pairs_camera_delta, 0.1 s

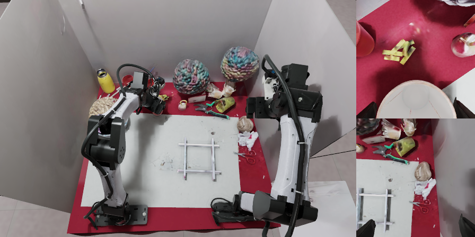R 279 -30 731, 1 1 100, 100 -1 -1, 92. L -103 -74 1029, 32 5 94, 81 50 -30, 84. Camera 931, -1 -49 -87

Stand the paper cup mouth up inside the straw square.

R: position x=+0 y=+0 z=+0 rotation rx=+0.1 ry=+0.0 rz=-0.1 grip=+1 | L: position x=+0 y=-2 z=-1 rotation rx=+0.1 ry=+0.0 rz=+0.0 grip=-5
